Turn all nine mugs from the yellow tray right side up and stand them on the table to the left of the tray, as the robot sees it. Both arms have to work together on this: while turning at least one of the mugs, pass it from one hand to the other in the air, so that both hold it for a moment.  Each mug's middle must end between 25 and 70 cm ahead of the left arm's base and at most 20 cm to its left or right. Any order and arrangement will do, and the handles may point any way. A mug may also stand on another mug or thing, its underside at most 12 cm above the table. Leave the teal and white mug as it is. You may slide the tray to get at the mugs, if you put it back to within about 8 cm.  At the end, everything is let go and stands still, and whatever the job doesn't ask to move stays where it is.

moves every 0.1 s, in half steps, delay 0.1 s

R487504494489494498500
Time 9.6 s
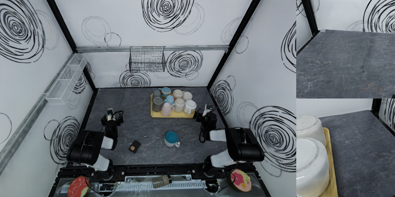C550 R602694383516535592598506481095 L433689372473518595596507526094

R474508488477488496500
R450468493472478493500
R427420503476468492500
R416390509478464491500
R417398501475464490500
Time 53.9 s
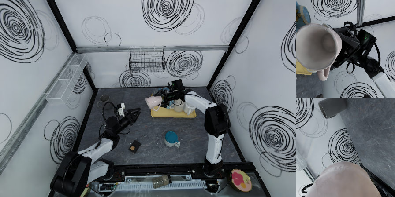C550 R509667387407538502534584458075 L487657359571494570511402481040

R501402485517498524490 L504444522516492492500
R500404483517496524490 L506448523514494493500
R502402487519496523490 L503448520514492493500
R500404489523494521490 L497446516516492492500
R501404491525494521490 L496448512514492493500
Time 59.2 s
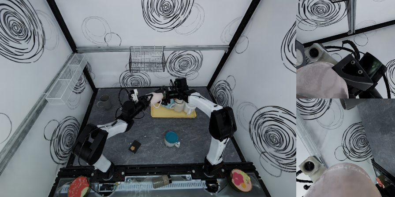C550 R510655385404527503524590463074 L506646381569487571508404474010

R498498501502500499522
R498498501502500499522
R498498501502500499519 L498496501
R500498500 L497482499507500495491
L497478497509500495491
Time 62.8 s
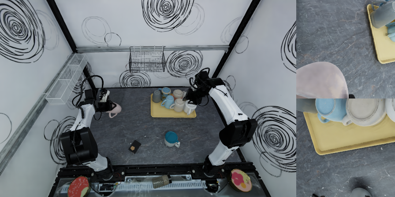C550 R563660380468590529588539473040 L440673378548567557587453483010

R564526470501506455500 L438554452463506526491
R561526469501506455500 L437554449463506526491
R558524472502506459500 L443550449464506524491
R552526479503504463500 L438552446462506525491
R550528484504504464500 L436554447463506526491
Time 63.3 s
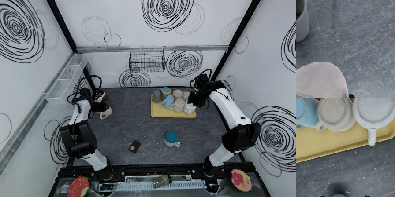C550 R571662377488594533593522472040 L424680378531581550595472486010

R544528486503504467500 L445550448463504522491
R536544489499504473500 L443552455464502524491
R533558492496502478500 L441552466464498524491
R529554492496502482500 L457544469468498516491
R523542494497502486500 L470544483469498514491
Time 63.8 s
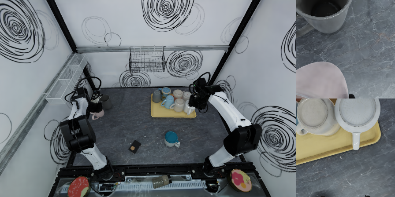C550 R575670375500594533595510471040 L409687380512590542599493488010

R522528496498502488500 L486542492473500512491
R521526494498502488500 L492542501474500510491
R522526490496502489500 L502536493475502507491
R521524488494504489500 L509538484477502502491
R520518486494504489500 L511536477478502499491
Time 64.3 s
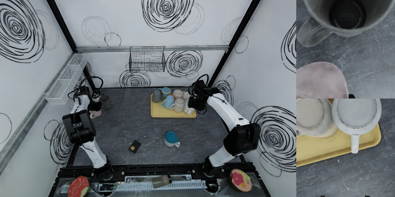C550 R575672377500594535596510472040 L405692385503593538599502488010

R520516486494504489500 L511536472478500497491
R520518486494504489500 L513538472478500497491
R520518486494504489500 L515536471479502495491
R517514487495502491500 L517530470479500495491
R511508490495502493500 L515530467479500495491
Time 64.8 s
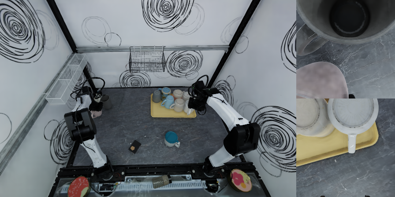C550 R576673376503594534596507471040 L404696387501593536599503487010

R506504493 L516532462478500493491
R504502492 L515530460480500492491
R502502493 L516530458478500493491
R502502493 L516528456478500493491
R501502496 L517530453478500491491
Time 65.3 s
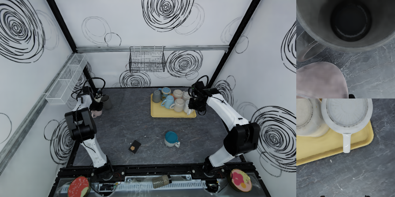C550 R578674375506594533595505471040 L404697388501593537599505487010

L519530453476500492491
L519530453476500492491
L519530453476500492491
L518528455478500493491
L515522460481500494491
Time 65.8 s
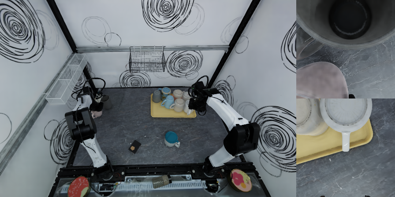C550 R578674375506595532595504471040 L405698387502594534599503487010

L514514467485500495491
L510508479490500495491
L506504487495500498491
L502502495
hold
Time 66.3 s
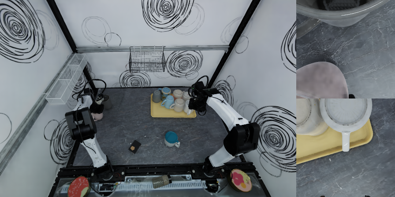C550 R578674375506595532595504471040 L406700382504596528599500487010

hold
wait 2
R495508517506498504500 L499500503
R493518534513498506500 L499502503
R496542546515498505500 L499506503
R499558556515498505500 L498510501
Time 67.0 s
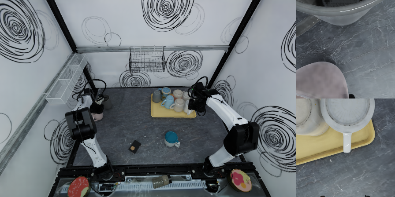C550 R577678376504594534596506471040 L406700382504596528599500487010

R503554554513498506500 L498510501
R503564550508500505500 L497508503501500502531
R504576545503500503500 L498510501500500500531
R502570535 L498510501500500500523
R502572535 L499510498
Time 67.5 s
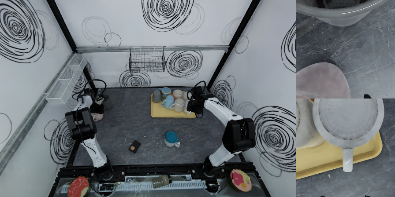C550 R579690381503594535595507470040 L406700383503596528599501486039

R502570535501498502500 L501510496
R500566536 L502506493496500499500
R501564532 L503502490495500498500
R499544526501500502500 L503474490495500498500
R499526522 L505454490493500498500
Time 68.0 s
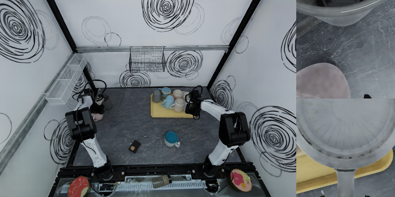C550 R580701384503594533595507471040 L406701382504596528599500486039

R499514520 L504448492
R500510517 L502442499
R499510515 L502450495
R500510513 L503450497499500498500
R500508511 L503456497
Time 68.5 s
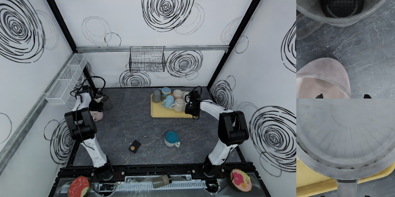C550 R580703385503594533595507470040 L406693383504596527599500486039

R499502509 L502462495
R499498509 L503462497
R498496507 L502462499
R499496504 L502466499500500500500
R499496503 L502466499
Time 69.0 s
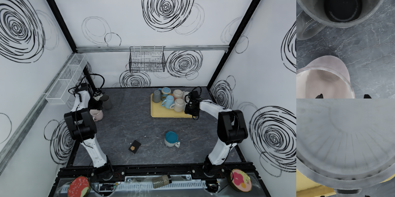C550 R580704386503594534595508470040 L406689383504596527599500486039

L502472499
L504476499
L503484497
L503490497
L503490497
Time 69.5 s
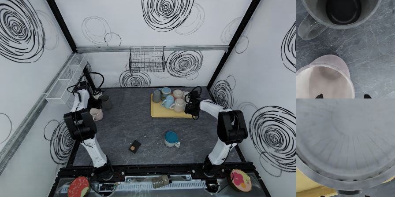C550 R580703386503594534595508470040 L406686383504596527599500486039

L502488499
L502490499
L500492500
hold
hold
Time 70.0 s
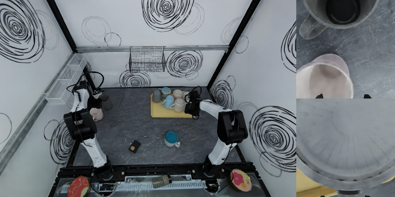C550 R580703386503594534595508470040 L406685383504596527599500486039

hold
hold
hold
R500500500500500500460
R500500500499500498460
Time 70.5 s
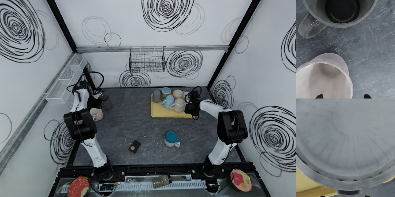C550 R580703386503594534595508470018 L406685383504596527599500486039

R500500500500500500483
R501500502500500500488
R501500502500500500488
R498500501500498500488
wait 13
R501496497 L506500500501500497500
R501494491496500499490 L511500500502500495500
R506470481493500498490 L538492499501500478500
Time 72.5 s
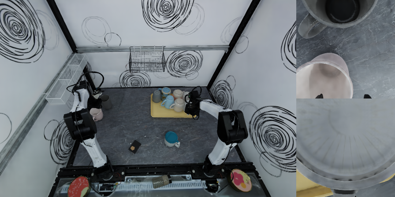C550 R580703386503594533595507471014 L406685383504596526599500486039

R509446471489500498490 L564482500501500463500
R510420475494500500490 L580474498501500455505
R508398482 L590472495499502451505
R510392488 L586476490496502455500
R496382495513502512490 L585476488495502453500
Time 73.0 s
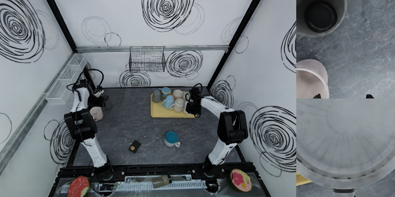C550 R580696383502597525596505472013 L415681384520594529598484486044

R482382498518502521490 L586472490495502453500
R478396499517502524490 L577474489495502457500
R460400500521502535490 L581470489494502455500
R443402502524502547490 L588466489495502451500
R429396498527500556490 L598462490495502444500
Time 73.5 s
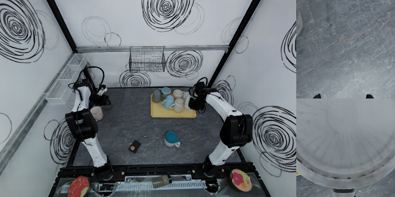C550 R578682382491595529594518470013 L428676384542586528591461485044

R418388498530498564490 L605458489495502440500
R416386503532498565490 L604456492495502440500
R422388509535500562490 L600454493495502440500
R428396513537500559490 L598454494495504440500
R430406513537498561490 L595456493497504439500
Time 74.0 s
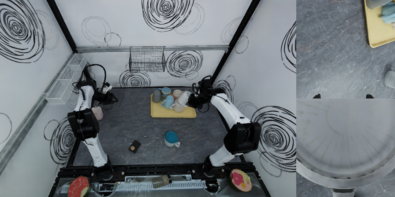C550 R565668381461583539582551474013 L444669386565570528576437483044

R431416510537498561490 L594456495498504441500
R431418508537496561490 L593456498500504441500
R430414506539496560490 L591444503505504443500
R432406506542494561490 L589436504508504442500
R429398503546492562490 L586426503512504445500
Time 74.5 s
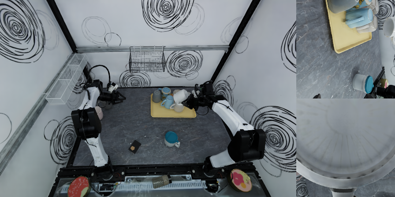C550 R556665380439564546562575477013 L460666387583549526554417485044

R427390499549492563490 L584416501516506445500
R428382496551490564490 L583412495517506447500
R431376493552490566490 L583412489515508448500
R435380485551490564490 L584416478510510447500
R438386476549490563490 L583412472510512447500
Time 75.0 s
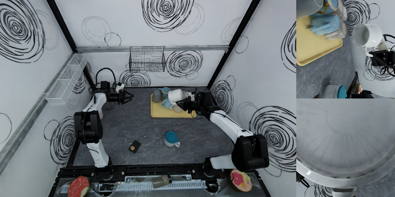C550 R546662378424540551537591484013 L474660387592527527532407484044

R454390479546492549490 L559420476513510459500
R457396475544492550490 L562422473509510456500
R458400473544494550490 L567426469509510454500
R465410474541494542490 L557432469510510462500
R466426476535494538490 L556446473505508468500
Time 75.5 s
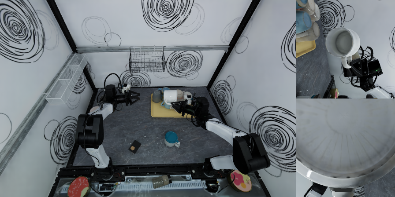C550 R537660374415517551513599490013 L486655386597506525509401486044

R474434486532498535490 L553466483502506476500
R475444484529500532490 L545484494498502484500
R479448482526500531490 L533492498498498488500
R490438489529502526490 L517496500499496492500
R495436493530504523490 L513496500502496495500
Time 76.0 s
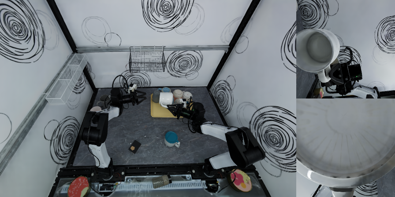C550 R530663371412505547499599488013 L497650384598494520496401489044

R495436493528504519490 L513498500
R494444489528504518490 L516498498
R492452490525504516490 L519498499
R494458489523504517490 L518496502
R497456492523504517490 L514496503
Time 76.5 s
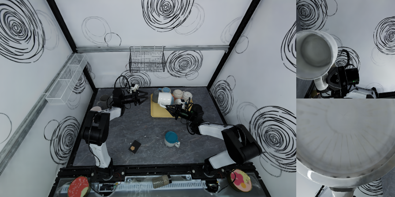C550 R528663371412502547496599488013 L500651384598493520496401490044

R501450491524504514490 L510494503
R504442492526504514490 L508492504506498500500
R504438492528504513490 L505492502506498500500
R504438492528504513490 L503492503506498500500
R504440492528504513490 L503494501506498500500
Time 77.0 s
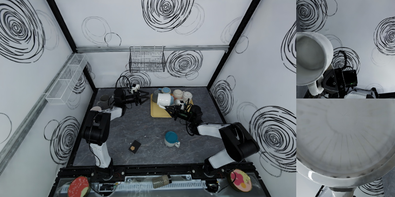C550 R527664371412501547494599487013 L501651384598493520495401490044

R504440492526504514490 L503494501506498500500
R504442494526504512490 L503494501506498500500
R504448494523504511490 L503494501
R504452494521502510490 L501494502
R504458494518502508490 L500496500
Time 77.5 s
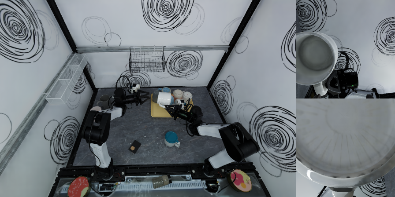C550 R527661370413496548491599493013 L501650384598493521495401488044

R502466495515500505490
R502478495510500503490
R501492497
hold
R498508501
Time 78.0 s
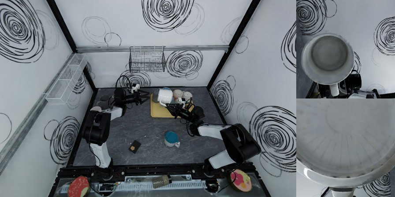C550 R528656370413490548488599500013 L501650384597493521496401488044

R499508503
R499508503
R498508501
R498508501
R499508503
R499508503
R501508502
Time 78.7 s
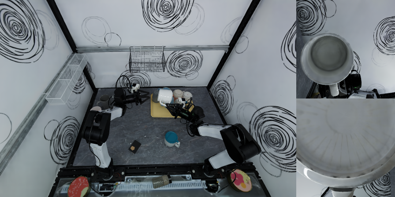C550 R528656370413490548488599500013 L501650384597493521495401487044

R501506502
R500506500
hold
hold
hold
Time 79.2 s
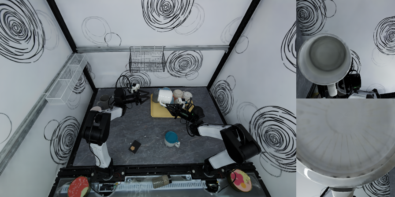C550 R528657370413491548489599499013 L501650384597493521495401487044

hold
L513500506497500499500
L526500514496498499500
L553498523
L572496533494500500500
L564498534494498500500
L566502534494498500500
L567502531494496502500
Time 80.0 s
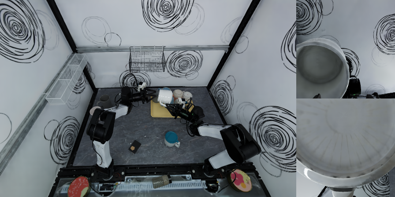C550 R528657370413491548489599499013 L513648386598492518494401487044

L552502526494496502500
L547502519494496502500
L543502518496498501500
L535502521
L529502515
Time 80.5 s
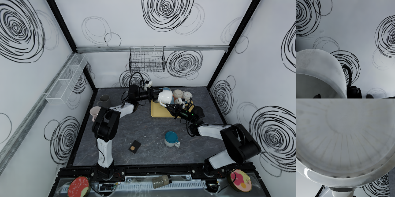C550 R528657370413491548489599499013 L525647388598491517494401487044

L514504510
L504504511
L503504509499500503460
L503504509498500501460
L503500508500500500478
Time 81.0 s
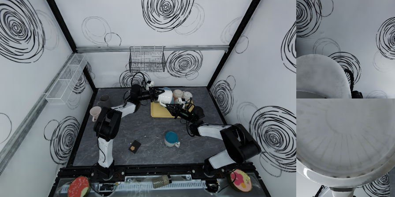C550 R528656369413490547488599498014 L526647389598492518495401484011

R499502504 L506500504492502501490
R499504504 L506500504492502501490
R499502503 L506500504492500501490
L503500503492500501490
L503500501492500501490
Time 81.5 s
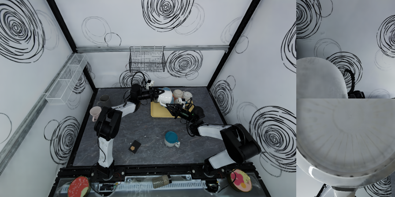C550 R528656370413490548488599498014 L526647390598492518495401484011

R498504501501500497527 L503500501494500500490
R498504501501500497527 L503500501493500498490
R498504501497500499521
R498506501491498503500 L496482499511498496490
R498506501489498504500 L490472502518498496490
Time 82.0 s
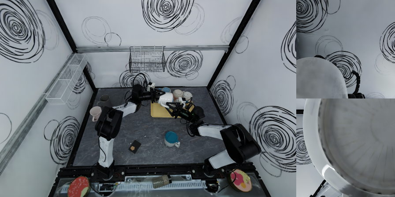C550 R528656370413489548490599504040 L528651390598496518497400497011

R498506501489498504500 L489470500519498495490
R501506497489496504500 L490470497519500495490
R502506493492496503500 L492472495518500496490
R523508477494492502500 L481476494514502497490
R545510460496490499500 L471482496510504498490
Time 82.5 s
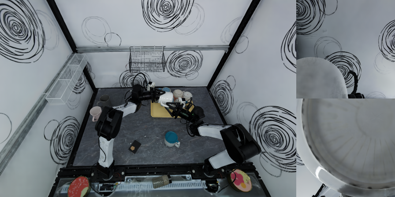C550 R527656369412489547489599501040 L528650390598494518495400492011

R566520446500488494500 L455496499511502507490
R574526441505486490500 L447508500511502513490
R554528448502484489500 L456512495507502514490
R543536467511482479500 L450524493509500524490
R541538483521480471500 L443536491510500533490
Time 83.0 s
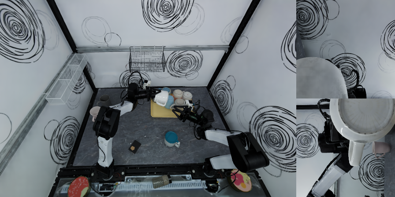C550 R540657362410491542492600505040 L519651393598498520501401485011

R549544506525482463500 L431548491505496543490
R549538523528484460500 L420554495500494547490
R533536520520486467500 L438542493497496537490
R534546524514488467540 L439540490495496538490
R540554528509490467540 L436544487492496541490
